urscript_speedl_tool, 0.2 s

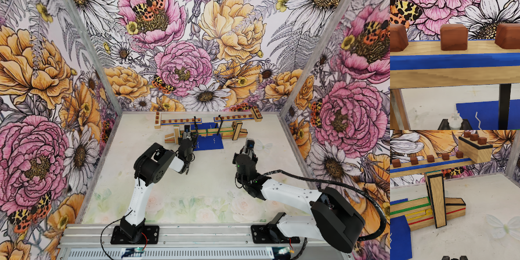R 252 695 464, 25 20 95, 97 -1 -25, 10. L -34 753 629, 0 1 100, 100 -1 0, 10. Camera 866, 1 77 64, 100 -1 0

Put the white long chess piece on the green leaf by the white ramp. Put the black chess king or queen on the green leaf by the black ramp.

speedl(in_tool([0.000, 0.000, 0.000, 0.00, 0.00, 0.00]), a=5) # right
rq_move(255) # right
speedl(in_tool([-0.011, 0.000, 0.001, 0.00, -0.03, 0.03]), a=5) # left
rq_move(189) # left
